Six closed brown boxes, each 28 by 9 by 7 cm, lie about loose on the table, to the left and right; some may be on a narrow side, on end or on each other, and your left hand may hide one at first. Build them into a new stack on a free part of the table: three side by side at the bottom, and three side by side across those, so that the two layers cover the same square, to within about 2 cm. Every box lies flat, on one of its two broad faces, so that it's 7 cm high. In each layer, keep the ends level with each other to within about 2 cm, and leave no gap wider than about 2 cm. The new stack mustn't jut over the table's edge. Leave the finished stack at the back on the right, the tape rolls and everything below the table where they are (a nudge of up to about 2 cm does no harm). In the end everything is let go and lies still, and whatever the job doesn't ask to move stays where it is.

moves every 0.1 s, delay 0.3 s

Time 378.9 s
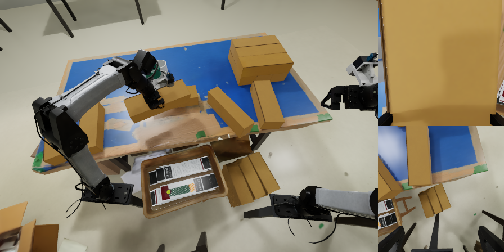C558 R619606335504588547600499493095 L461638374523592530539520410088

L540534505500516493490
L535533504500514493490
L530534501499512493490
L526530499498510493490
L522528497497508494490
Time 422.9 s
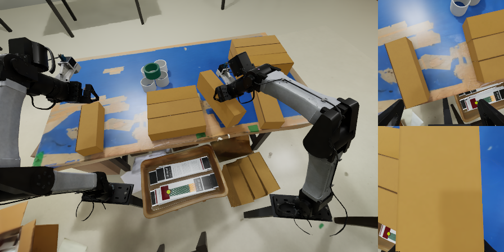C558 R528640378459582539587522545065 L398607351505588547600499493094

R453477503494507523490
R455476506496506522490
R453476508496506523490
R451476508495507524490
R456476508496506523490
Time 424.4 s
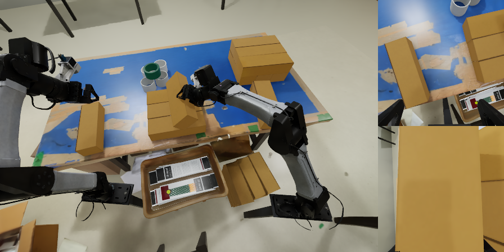C558 R482644379427558535565575510065 L398607351505588547600499493094

R478469507503502515490
R483471507504501513490
R486472507505500511490
R487474507505500511490
R487478506505500510490
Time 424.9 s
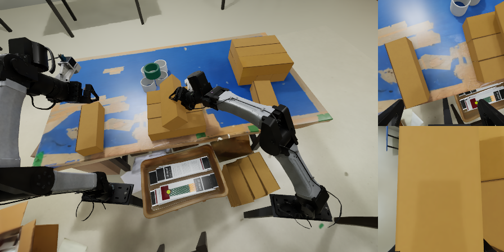C558 R475646379423553535558582505065 L398607351505588547600499493094

R487479504505499509490
R486481504504499508490
R488482504504499508490
R490481504504499508490
R492480503504499507490
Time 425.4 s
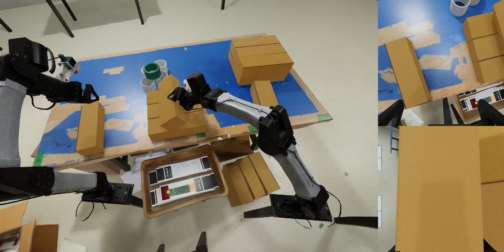C558 R473646380421550536555583505065 L398607351505588547600499493094

R493480503504499507490
R493481503504499506490
R493481503504499506490
R493482503504499506490
R494483502503499505490
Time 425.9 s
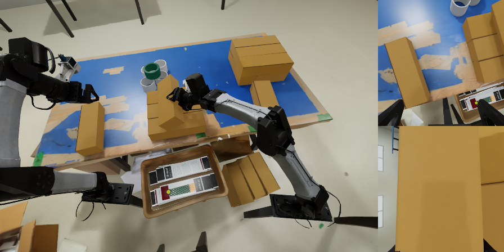C558 R472646380421549536554584505065 L398607351505588547600499493094

R496486502502499504490
R498489501
R499494501
hold
hold
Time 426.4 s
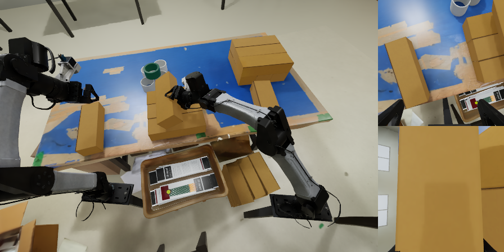C558 R470642381418544537549587508065 L398607351505588547600499493094

R502502500
R502503500
R502503500
R502503500
R502503500
R502503500
R501503500
R501503500
R501507500500500499490
R501511501501500500490
R501520501
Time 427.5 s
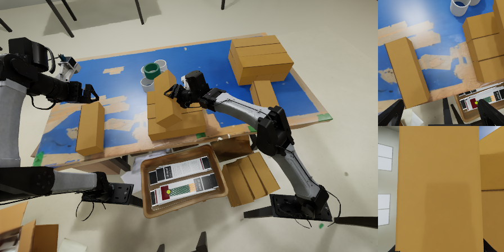C558 R470641381418543537549587508065 L398607351505588547600499493094

R501529501
R501528500
R500523501501500500490
R500515501
R501516501500501499490
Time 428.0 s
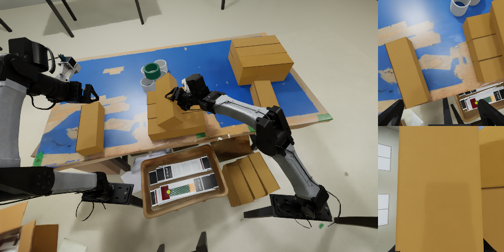C558 R470648380418545536550586507065 L398607351505588547600499493094

R501509501
R502502500
R502502501500501499531
R502502500500501499531
R502505500499501498521
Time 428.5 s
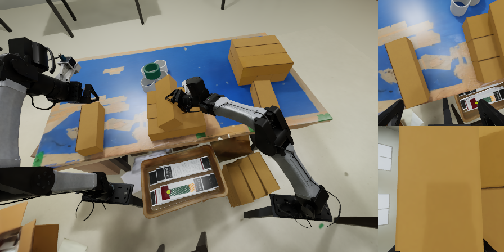C558 R470648380417543537549587508065 L398607351505588547600499493094

R503507499498501497500
R503507499498501497500
R503508499498501497500
R506509500499500496500
R509510500500500494500
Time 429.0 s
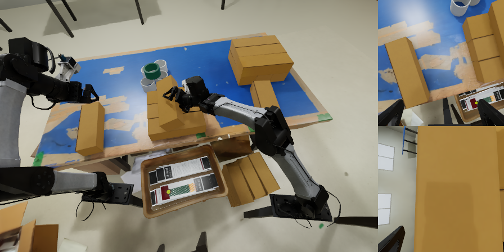C558 R470647381417541537548587509094 L398607351505588547600499493094

R518510501500500494500
R523509501500500494500
R527508501499500495500
R522499502
R519494501
R517495501
R517495499
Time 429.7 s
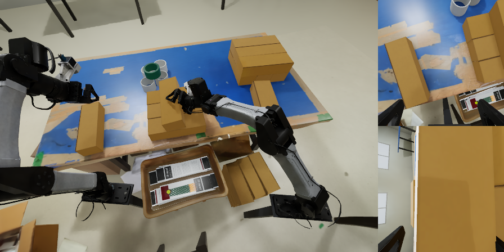C558 R475651381419545536551585508094 L398607351505588547600499493094

R517496500
R517496500500500498500
R516496500
R516496500
R514496499
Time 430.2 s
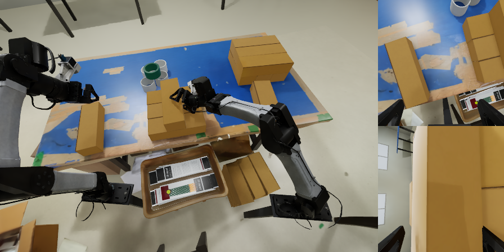C558 R478651382419546536552585508094 L398607351505588547600499493094

R511497498
R509502497
R508506495498500497500
R508508495498500497500
R508508495498500497500
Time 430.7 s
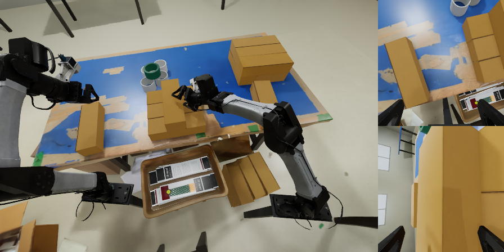C558 R480648383418544538551586510094 L398607351505588547600499493094

R507506497
R505502499
R503501500
R502501499
R501503498
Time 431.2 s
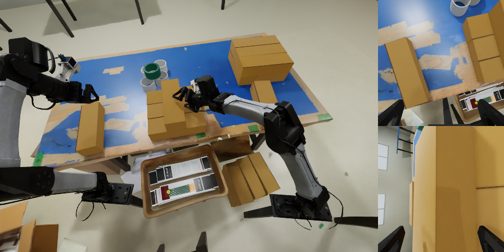C558 R481649382419546537552585509094 L398607351505588547600499493094

R501504498
R500504499
R500502499
hold
hold
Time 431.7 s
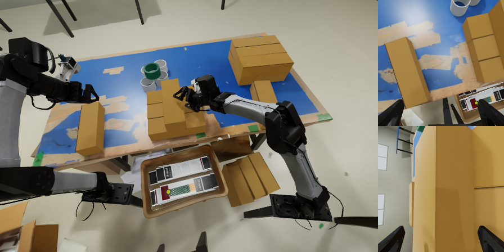C558 R482649382420546537553585509094 L398607351505588547600499493094

hold
R505496500
R510491500499499499500
R524492501501500494500
R537493502503501488500
R532497502503501489500
R534501502503502486500
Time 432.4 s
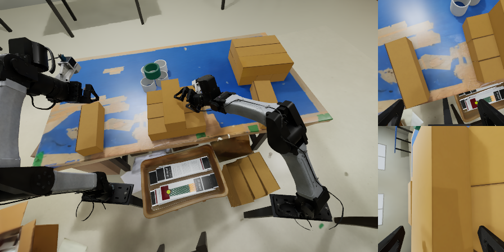C558 R484649382420548536554584508094 L398607351505588547600499493094

R537507501503502484500
R545512500502503481500
R551509502503504480500
R553506504504504480500
R551505503504504480500
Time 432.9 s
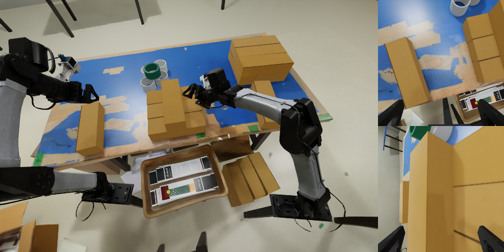C558 R500646382430559539568573511094 L398607351505588547600499493094

R550506502504503480500
R551508502504503480500
R551509502503503480500
R552508502503504480500
R551507503504504480500
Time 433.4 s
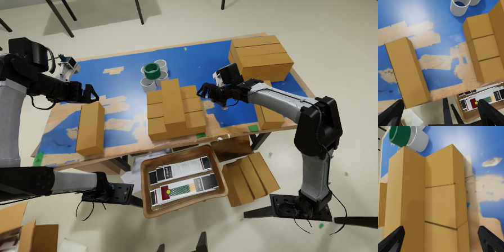C558 R519645383445570546582556512094 L398607351505588547600499493094

R550506501504504480500
R550506502504504480500
R551505503504504479500
R551506503503504480500
R552506503503504479500
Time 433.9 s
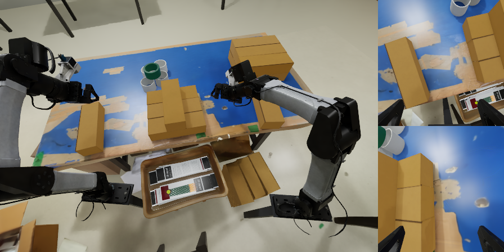C558 R537645384463577552592537512094 L398607351505588547600499493094

R553506503503504479500
R551505503504504480500
R552505503504504480500
R552504503504504480500
R550503505505504480500
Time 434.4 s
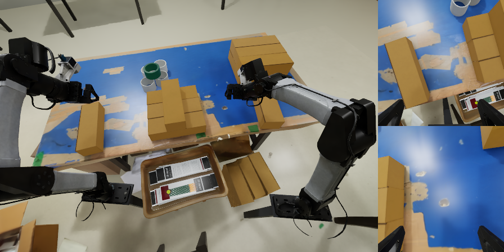C558 R556646385482580557598516509094 L398607351505588547600499493094

R550502506505504480500
R550501507506504480500
R549500507506504481500
R546501507506505482500
R540501507506504485500
